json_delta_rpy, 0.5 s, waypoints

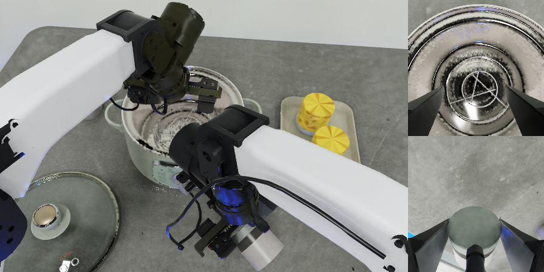R 273 -44 85, -1 -20 -98, 73 -67 13, 60. L 494 94 139, 43 -5 -90, -9 -100 1, 76. Camera 73 6 605, 60 6 -80, 9 -100 0

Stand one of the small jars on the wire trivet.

{"right": {"position": {"x": 91.4, "y": 38.9, "z": 120.9}, "rotation": {"roll": 20.3, "pitch": -27.7, "yaw": -22.1}, "grip": 0.21}, "left": {"position": {"x": 34.2, "y": 118.9, "z": 42.4}, "rotation": {"roll": 0.3, "pitch": -4.4, "yaw": 9.2}, "grip": 1.00}}
